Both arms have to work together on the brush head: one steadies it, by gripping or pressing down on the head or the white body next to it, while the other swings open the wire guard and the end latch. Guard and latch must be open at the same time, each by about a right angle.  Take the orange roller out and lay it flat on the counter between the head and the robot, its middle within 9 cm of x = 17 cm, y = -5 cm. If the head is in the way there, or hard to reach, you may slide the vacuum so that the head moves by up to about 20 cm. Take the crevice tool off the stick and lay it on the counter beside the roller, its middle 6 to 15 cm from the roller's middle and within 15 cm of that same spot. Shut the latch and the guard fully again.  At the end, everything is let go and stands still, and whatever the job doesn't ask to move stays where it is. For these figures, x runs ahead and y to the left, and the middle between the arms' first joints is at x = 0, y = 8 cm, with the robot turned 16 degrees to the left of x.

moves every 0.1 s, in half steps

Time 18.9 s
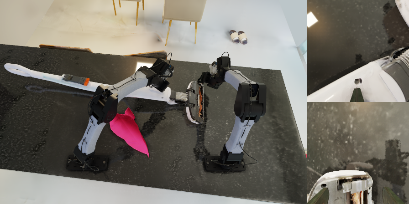C560 R581731417467586539591539489069 L519720405534586538574501432000

R495522488 L486566469483504513500
R493528482494500500500 L486566469483504513500
R493534480492500500500 L484568469483504515500
R495532478492500500500 L486566469483504513500
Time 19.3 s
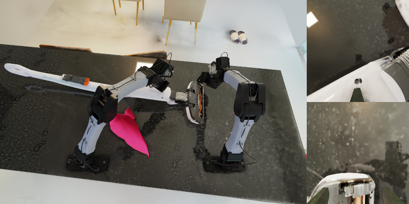C560 R580732418467585540591540490069 L519720405534586538574501432000

R495534478492500498500 L486566469483504513500
R493534480492500498500 L486566469483504513500
R495532480492500500500 L486566469483504513500
R497530478492500500500 L484566469483504513500
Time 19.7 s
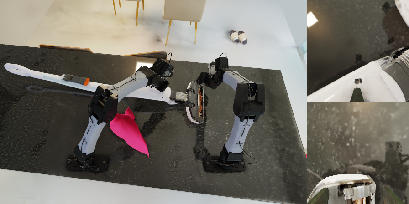C560 R579733418467585541591540490069 L519720405534586538574501432000

R497530476490500500500 L486566469483504513500
R499530474490500498500 L486566469483504513500
R499528474490500498500 L486566469483504513500
R499528474490500498500 L484566469483504513500
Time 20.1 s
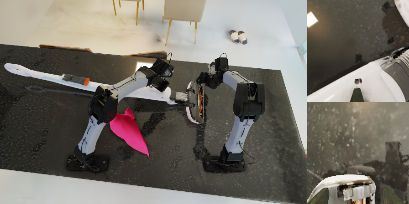C560 R579733418467585541591540489069 L519720405534586538574501432000

R500500500500500500500 L486566469483504513500
L486566469483504513500
L486566469483504513500
L486566469483504513500
R506504496496500500500 L486566469483504513500
R512508491494498498500 L486566469483504513500
R518510489492498498500 L486566469483504513500
R524512491492498498500 L486566469483504513500
R526516491494498498500 L484566469483504513500
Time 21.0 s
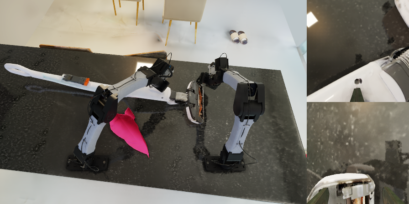C560 R580733417468586540591540489069 L519720405534586538574501432000

R528520493 L486566469483504513500
R530520495 L486566469483504515500
R532518492 L484566469483504515500
R534508492 L487566471483504513500
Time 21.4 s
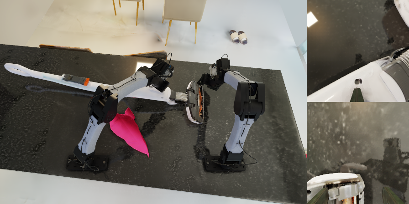C560 R582735417468587538591539488069 L519720405534586538574501432000

R534496492 L487566471483504513500
R542492492 L487566471483504513500
R546486494 L487566471483504513500
R552486500 L487566471483504513500
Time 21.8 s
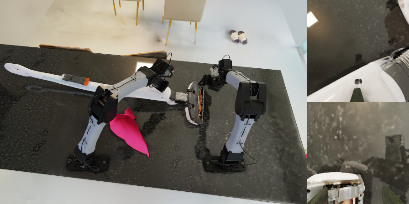C560 R584736415466587535591540489069 L519720405534586538574501432000

R560488501 L487566471483504513500
R564492505506504496500 L487566471483504513500
R568496507506504492500 L487566471483504513500
R570502505504506490500 L486566469483504513500
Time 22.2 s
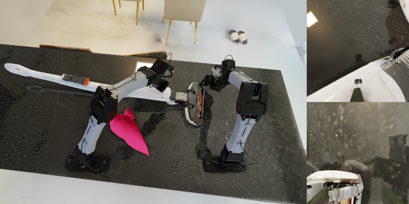C560 R585735414461585535589545493069 L519720405534586538574501432000

R570506505501508488500 L487566471483504513500
R572512505501510486500 L487566471483504513500
R574516504501512486500 L487566471483504513500
R578520502499512484500 L486566469483504513500
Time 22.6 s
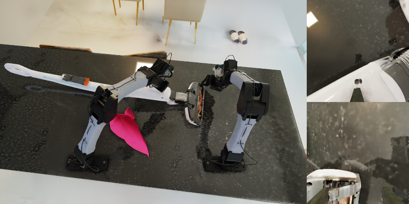C560 R587734414458584536588547494070 L519720405534586538574501432000

R578522502499512484500 L487566471483504513500
R572524503499512482500 L487566471483504513500
R558522501497510484500 L485566471483504513500
R536510500500504490500 L487566471483504513500
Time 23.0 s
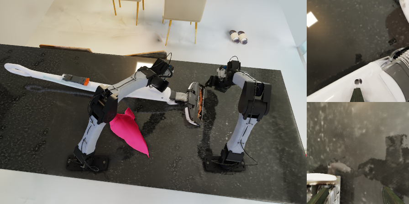C560 R594737414465586536591541489070 L519720405534586538574501432000

R524502501502502494500 L485566471483504513500
R522500501 L487566471483504513500
R520498501 L487566471483504513500
R516498501 L487566471483504513500
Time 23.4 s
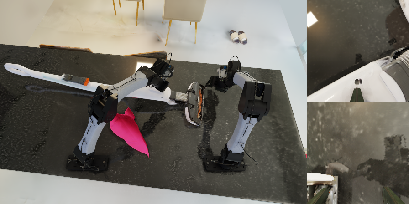C560 R595738414466587536591540490070 L519720405534586538574501432000

R512498501 L487566471483504513500
R506498502 L487566471483504513500
L485566471483504513500
R496498500 L487566471483504513500
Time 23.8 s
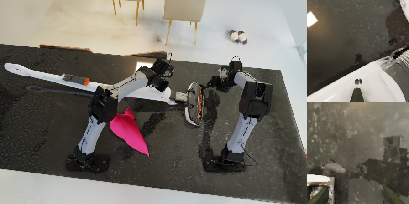C560 R597738414468587537591539489070 L519720405534586538574501432000

R496498500 L487566471483504513500
R496498500 L487566471483504513500
R496498500 L487566471483504513500
R496498500 L487566471483504513500
R496498500 L487566471483504513500
L487566471483504513500
L487566471483504513500
L487566471483504513500
L487566471483504513500
R489484488 L487566471483504513500
R481470477 L487566471483504513500
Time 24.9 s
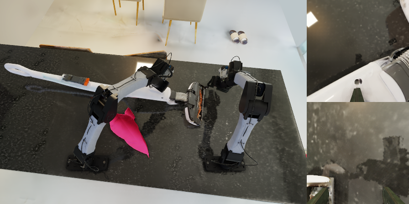C560 R597738414468587537592539488070 L519720405534586538574501432000

R474444461 L485566471483504515500
R470418453 L485566471485504513500
R459412448504502496500 L487566471485504513500
R453422442504502492500 L485566471483504515500
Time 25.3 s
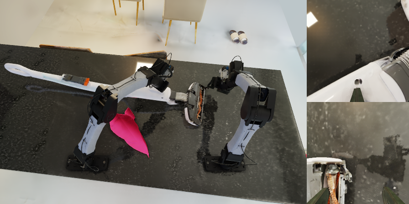C560 R593729406469588536592537488070 L519720405534586538574501432000

R457446444500504492500 L485566471483504515500
R461472440497506488500 L487566471483504515500
R463488438495508484500 L487566471483504515500
R463492438495510482500 L487566471483504515500
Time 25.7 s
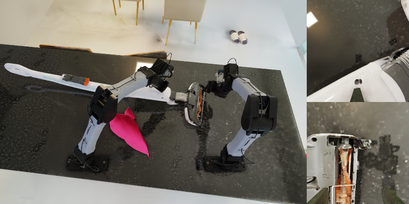C560 R587726397473590533594532487070 L519720405534586538574501432000

R476488461497508486500 L487564471483504513500
R484486469499510488500 L487566471483504515500
R486490469500508490500 L487566471483504515500
R482490465498508490500 L487564471483504515500
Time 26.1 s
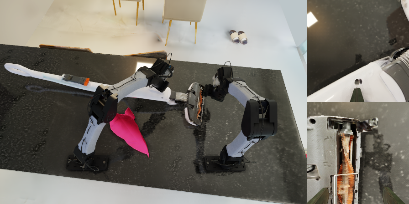C560 R583727390481593531596525484070 L519720405534586538574501432000

R485488471500506492500 L487566471483504515500
R487486477500506494500 L487566471485504513500
R489488477500506494500 L487566473485504513500
R489488479502504494500 L487566471485504515500
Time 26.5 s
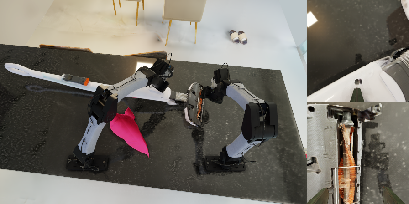C560 R581727387484594530596522483070 L519720405534586538574501432000

R489488479502504494500 L487566471483504515500
R489486480502504494500 L487566473485504513500
R491486484 L487566473485504513500
R493486488 L487566471483504515500
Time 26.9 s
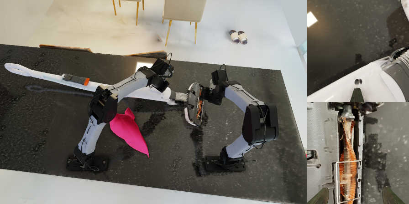C560 R580727385487594530597519482070 L519720405534586538574501432000

R496488492 L487566471483504515500
R496488492 L487566473485504513500
R496488492 L487566473485504513500
R494486492 L487566471483504515500
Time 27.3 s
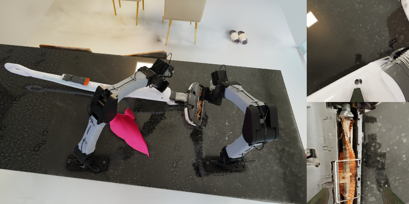C560 R580727384488595530596518481070 L519720405534586538574501432000

R496488496 L487566471483504515500
R498492498 L487566473485504513500
L487566473485504513500
L487566471483504515500
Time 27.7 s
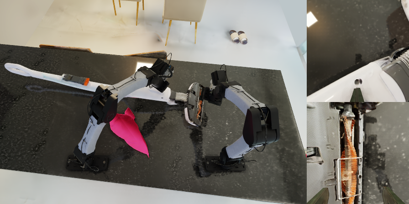C560 R580726383488594531596518481070 L519720405534586538574501432000

L487566471483504515500
L487566473485504513500
R496504498 L487566473485504513500
R494508496 L487566471483504515500
R492514494 L487566471483504515500
R492512498 L487566473485504513500
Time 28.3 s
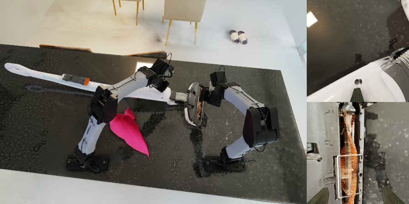C560 R579727382488595530597518481070 L519720405534586538574501432000

R492510502 L487566473485504513500
R492512502 L487566471483504515500
R492514502 L487566471483504515500
R492516502 L487566473485504513500
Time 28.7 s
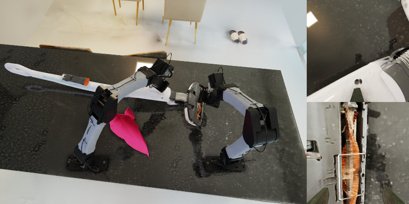C560 R577729382488595530597518481070 L519720405534586538574501432000

R492516504 L487566473485504513500
R492520504 L487566471483504515500
R492522502 L487566471483504515500
R492526502 L487566473485504513500
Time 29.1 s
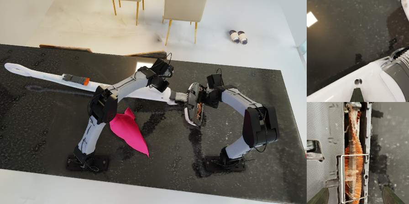C560 R576730382488594532596519481070 L519720405534586538574501432000

R492528500 L487564473485504513500
R494526500 L487566471483504515500
R494528500 L487566471485504515500
R494532502 L487566473485504513500
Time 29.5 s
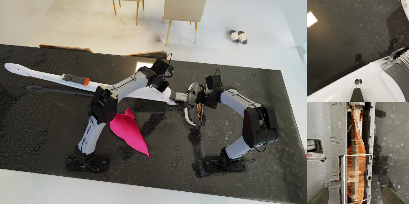C560 R575731382488594533596519482070 L519720405534586538574501432000

R496530500 L487566473485504513500
R500500500500500500500 L485566471483504515500
R500500500 L487566471483504515500
L487566473485504513500
L487566473485504513500
R506506502 L487566471483504515500
R512510501496500500500 L487566471483504515500
R518514501 L487566473485504513500
R520518499494498500500 L487564473485504513500
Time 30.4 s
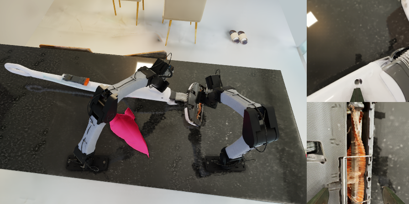C560 R575731382488593534596519481070 L519720405534586538574501432000

R524522499494498500500 L485566471483504515500
R526526495494498500500 L487566471485504515500
R526526493494496500500 L487566473485504513500
R526522495494496502500 L487566473485504513500
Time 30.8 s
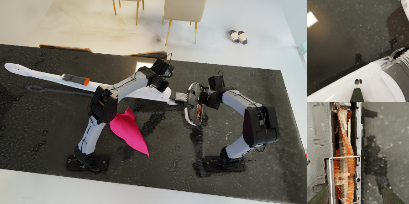C560 R579732382490594533596517480070 L519720405534586538574501432000

R524510497 L487566471483504515500
R524502497 L487566471483504515500
R526500493 L487566473485504513500
R528498493 L487564473485504513500
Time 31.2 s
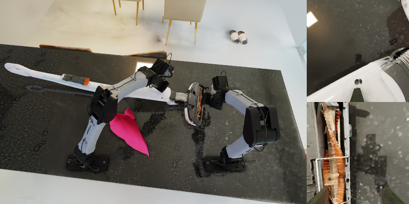C560 R584733381490595531596517479070 L519720405534586538574501432000

R530500495 L487566471483504515500
R530506493500496504500 L487566471483504515500
R528514491500494504500 L487566473485504513500
R526516493500494504500 L487566473485504513500
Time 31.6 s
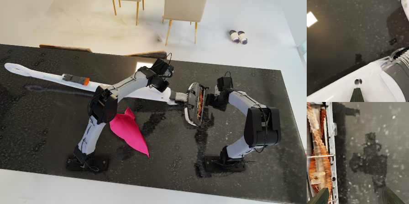C560 R589734379490595530596516479070 L519720405534586538574501432000

R520512499502494504500 L487566471483504515500
R512506503504494504500 L487566471483504515500
R510506504504496504500 L487566473485504513500
R512508501502496504500 L487566473485504513500
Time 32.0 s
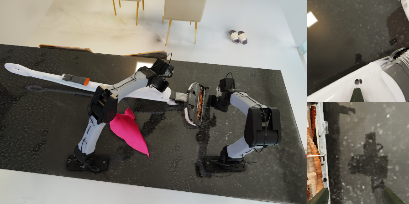C560 R591736378490595530597516480070 L519720405534586538574501432000

R514508501502496504500 L487566471483504515500
R514510503504496506500 L485566471483504515500
R512510503502496506500 L487564473485504513500
R508508502502496506500 L487566473485504513500
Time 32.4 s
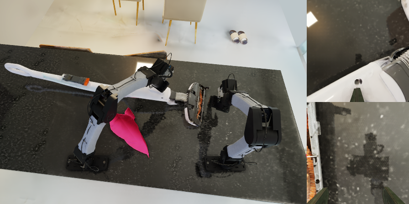C560 R593736378490595531597517480070 L519720405534586538574501432000

R504504504 L487566471483504513500
R500504502 L487566471483504515500
R500504504 L487566473485504513500
R500504504 L487566473485504513500
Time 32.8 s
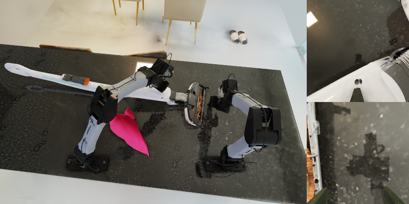C560 R593737378489595531597517480070 L519720405534586538574501432000

R502504504 L487566471483504515500
R500504502 L487566471483504515500
R500504500 L487566473485504513500
R498504500 L487564473485504513500
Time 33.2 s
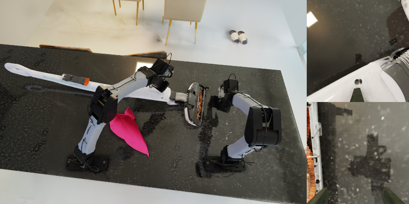C560 R593737379488594532596519482070 L519720405534586538574501432000

R500504500 L487566471483504513500
R500504500 L487566473483504513500
R502504500 L487566473485504513500
R502504500 L487566473485504513500
R502504500 L487566471483504515500
L487566471483504515500
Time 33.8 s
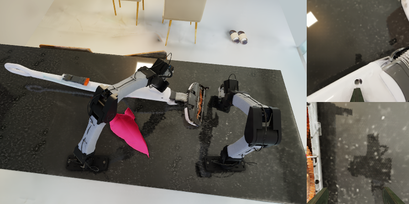C560 R593737379487594531596519482070 L519720405534586538574501432000

L487566473485504513500
L487566473485504513500
L487566471483504515500
R474482507 L487566471483504515500
R447464517 L487566473485504513500
R429448525 L487566473485504513500
R422434540506504498500 L487566471483504515500
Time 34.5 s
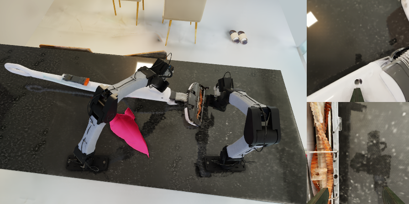C560 R585734379485595529597520485070 L519720405534586538574501432000

R444456535506508498500 L487566471483504515500
R461482526504510496500 L487566473485504513500
R477502515502510496500 L487566473485504513500
R481504517504508496500 L487566471483504515500
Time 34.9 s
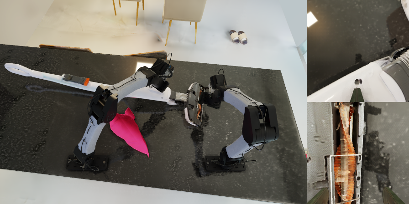C560 R579732382485595529597520483070 L519720405534586538574501432000

R485502517504506496500 L487566471483504515500
R486508511502506496500 L487564473485504513500
R488510509502504496500 L487566473485504513500
R488514507 L487566471483504515500
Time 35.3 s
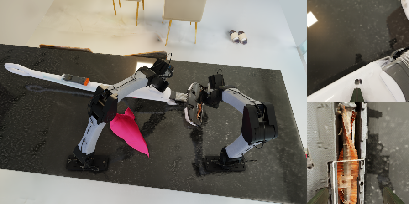C560 R578733383487594531596520482069 L519720405534586538574501432000

R492518502 L487566471483504513500
R496522496 L487566473485504513500
R500524492 L487566471485504513500
R503526486 L487566471483504513500
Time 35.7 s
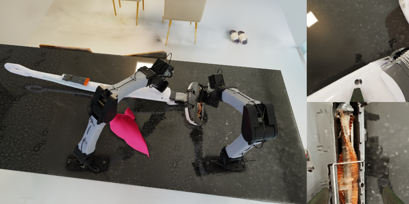C560 R578733385487593534596520482069 L519720405534586538574501432000

R507528484494502498500 L487566471483504513500
R511528481494502498500 L487566471483504513500
R511528477492500496500 L487566471483504513500
R513528475490498496500 L487566471483504513500
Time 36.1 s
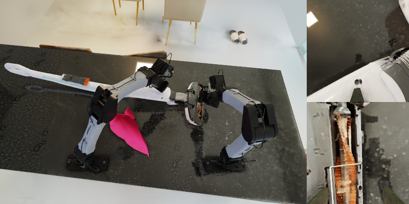C560 R579733386487593535596521481069 L519720405534586538574501432000

R509526476490498496500 L487566471483504513500
R507524476490498496500 L487566471483504513500
R507524476490498496500 L487566471483504513500
R507524476490498494500 L487566471483504513500
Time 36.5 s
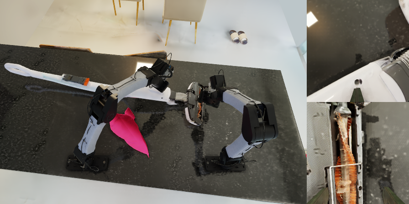C560 R579734386486592536596522482069 L519720405534586538574501432000

R507524476490498494500 L487566471483504513500
R507524476490498494500 L487566471483504513500
R507524476490498494500 L487566473483504513500
R507524476490498494500 L487564471483504513500
R511524475490498494500 L487566471483504513500
R513526475490498494500 L487566473483504513500
R517528473490498494500 L487566473483504513500
R519528473490500494500 L487566471483504513500
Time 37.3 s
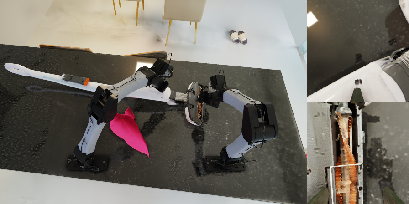C560 R579734386484592536596523483069 L519720405534586538574501432000

R523530473490500492500 L487566471483504513500
R527530473490500490500 L487566473483504513500
R525530473490500490500 L487566471483504513500
R525528473489502488500 L487564473483504513500
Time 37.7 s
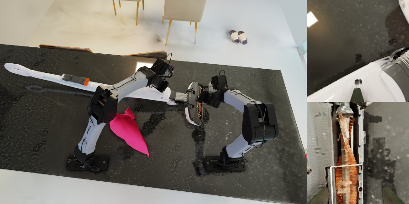C560 R579734386481591536595526484069 L519720405534586538574501432000

R525528473489502486500 L487566473483504513500
R525528473489504486500 L487564473485504513500
R525528473489504486500 L487566473483504513500
R525528473489504486500 L487566471483504513500
R525528473489504486500 L487566473483504513500
R525528473489504486500 L487566471483504513500
R529524473489504486500 L487566471483504513500
R529522473489504486500 L487566471483504513500
R531518475489504486500 L487564473483504513500
R533516474489504486500 L487566473483504513500
R535512474489504486500 L487566473483504513500
R537510476489504486500 L487564473485504513500
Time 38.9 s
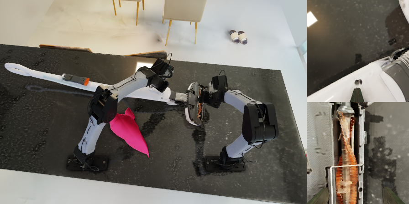C560 R579734385480592535595527484070 L519720404534586537573500432000

R539504478491504484500 L487564473485504513500
R543500482493504482500 L487564473485502515500
R545496488495506482500 L485564475485502515500
R548492492497506482500 L485564477485502513500
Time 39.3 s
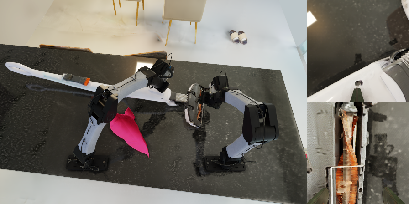C560 R579734383478592532595528485070 L519720404534586537573500432000

R546494496499508482500 L483564479485502513500
R546494496499508480500 L483564479485502513500
R546494498499510480500 L483564479487502513500
R546494498499510480500 L483564479487502513500
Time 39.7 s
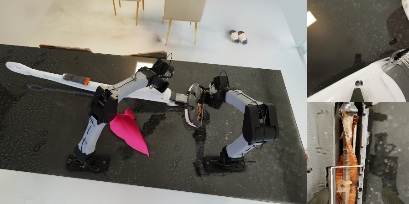C560 R579734383477592531595528486070 L519721404534586537573500432000

R546494498499510480500 L483564479485502515500
R546494498501510480500 L483562479485502515500
R546494498501510480500 L483562479485502513500
R546496498501510480500 L483562479487502513500
R544496498501510480500 L483562479485502515500
R546492496499510480500 L481562479485502515500
R548490496499510480500 L483562479487502513500
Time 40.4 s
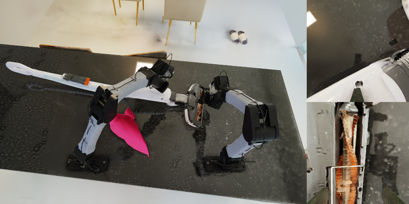C560 R579734382477592531595528486070 L519721404534586537573500432000

R548486494501510480500 L483562479487502513500
R548484496501510480500 L483564479485502515500
R548482496501510480500 L483564479485502515500
R546484496501510480500 L483562479487502513500
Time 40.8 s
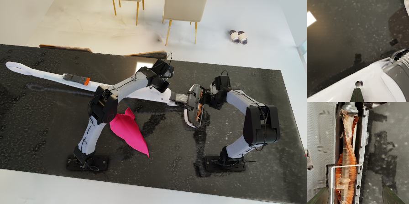C560 R580733381477593530595528485070 L519721404534586537573500432000

R544486500503508480500 L483562479487502515500
R542488502503508480500 L481564479485502515500
R542490502503508480500 L483562479485502515500
R542490502503508480500 L483562479487502513500
